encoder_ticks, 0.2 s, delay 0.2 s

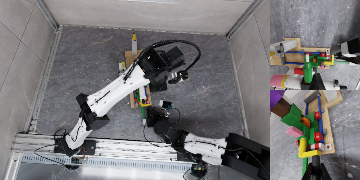R joints 67 81 11 36 31 58, 199 -58 51, 75 46 -48, 14 -82 -56, 15. L joints -54 130 147 -93 -2 27, 283 -72 216, 17 -18 -97, -97 -18 -14, 0. Camera 23 20 829, 34 1 -94, 6 -100 1
2814,2973,2176,2460,2399,2711,15,1434,3531,3717,996,2031,2353,0

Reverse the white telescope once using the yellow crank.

2814,2973,2176,2460,2399,2711,13,1426,3554,3728,997,2013,2359,0
